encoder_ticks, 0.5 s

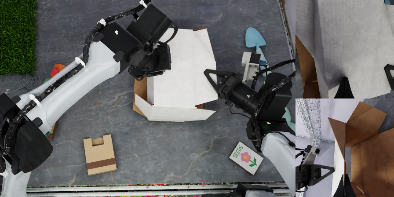R joints -5 72 26 24 -47 59, 339 -212 158, 70 67 -25, 0 -35 -94, 2. L joints -44 122 117 -57 11 -49, 353 -84 163, 20 -46 -86, -2 -88 47, 0. Camera 0 -2 850, 36 -6 -93, -2 -100 5
1987,2869,2349,2326,1514,2724,2,1545,3439,3384,1401,2171,1491,0

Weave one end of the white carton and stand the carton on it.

2011,2870,2345,2337,1546,2731,0,1551,3419,3333,1435,2172,1502,0
